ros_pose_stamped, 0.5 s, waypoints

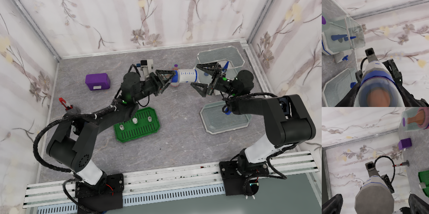R 359 -144 226, 48 88 4, -19 15 -97, 96. L 355 -39 245, 43 -90 -5, -17 -13 98, 49. Camera -108 42 872, 46 -3 -89, -11 -99 -2
right_pose: {position: {x: 0.3589, y: -0.1436, z: 0.2255}, orientation: {x: -0.645, y: 0.249, z: -0.093, w: 0.717}}
right_gripper: {position: 0.0959}
left_pose: {position: {x: 0.3550, y: -0.0385, z: 0.2446}, orientation: {x: 0.719, y: 0.083, z: 0.222, w: 0.653}}
left_gripper: {position: 0.0488}

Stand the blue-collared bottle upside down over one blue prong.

right_pose: {position: {x: 0.3593, y: -0.1246, z: 0.2310}, orientation: {x: -0.641, y: 0.252, z: -0.105, w: 0.717}}
right_gripper: {position: 0.0966}
left_pose: {position: {x: 0.3550, y: -0.0385, z: 0.2447}, orientation: {x: 0.719, y: 0.083, z: 0.222, w: 0.653}}
left_gripper: {position: 0.0357}
